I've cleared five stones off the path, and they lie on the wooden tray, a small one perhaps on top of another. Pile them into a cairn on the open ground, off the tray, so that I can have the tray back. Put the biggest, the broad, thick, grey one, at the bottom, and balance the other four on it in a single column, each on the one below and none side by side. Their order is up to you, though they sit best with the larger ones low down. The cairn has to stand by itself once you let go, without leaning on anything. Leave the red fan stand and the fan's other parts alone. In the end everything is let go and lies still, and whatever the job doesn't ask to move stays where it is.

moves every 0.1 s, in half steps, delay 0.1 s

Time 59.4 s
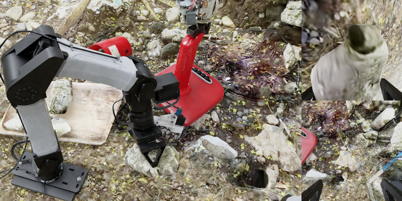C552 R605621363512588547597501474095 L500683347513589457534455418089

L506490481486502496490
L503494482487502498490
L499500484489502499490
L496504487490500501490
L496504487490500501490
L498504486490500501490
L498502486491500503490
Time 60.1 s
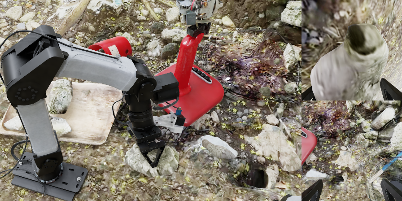C552 R605621363512588547597501474095 L500683347513589456534454418089

L498502486491500503490
L498502486491500503490
L498502486491500503490
L498502486491500503490
L498502486491500503490
L498502486491500503490
L498502488492500503490
L500502487492500501490
L500500487492500501490
L500500487492500501490
L500500494496500501490
L499500498500500500490
L499500498500500500514
L499500498500500500507
L499500498500500500506
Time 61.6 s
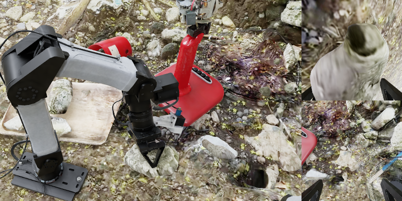C552 R605621363512588547597501474095 L500684347514589456534455418094

L499496498
L499496498
L499496498
L496486506
L494478513
L490466522
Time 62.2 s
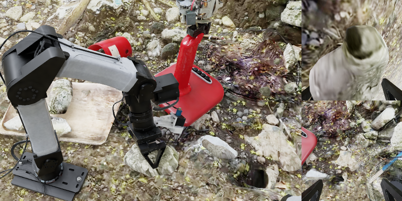C552 R605621363512588547597501474095 L500684346513589456534455418094

L489454529
L490448535
L487448532
L487460519
